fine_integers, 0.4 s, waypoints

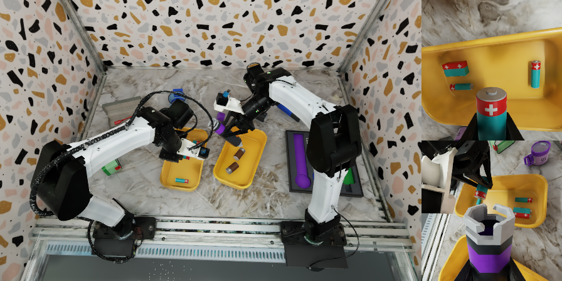R 291 -23 167, -31 70 -64, 94 11 -33, 35. L 233 131 107, 14 -13 -98, -96 24 -16, 26. Camera -136 0 842, 50 3 -87, 3 -100 -2
29109,-2263,16729,-16488,-15959,-3782,3491,23283,13073,10702,-18982,24487,-2853,2575

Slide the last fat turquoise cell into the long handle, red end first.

28632,-2160,16062,-16466,-15497,-3023,2140,29273,10123,22192,-11808,21937,-4466,1180
